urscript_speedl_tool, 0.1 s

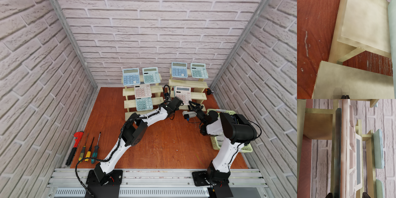R 316 668 497, -50 -4 86, 0 -100 -4, 29. L 191 720 518, 24 64 73, 91 -41 6, 0. Camera 799, 1 78 63, 100 -1 0

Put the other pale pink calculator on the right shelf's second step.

speedl(in_tool([0.005, 0.000, -0.008, 0.00, 0.00, 0.00]), a=5) # right
rq_move(172) # right
speedl(in_tool([0.000, 0.000, 0.000, 0.00, 0.00, 0.00]), a=5) # left
rq_move(255) # left
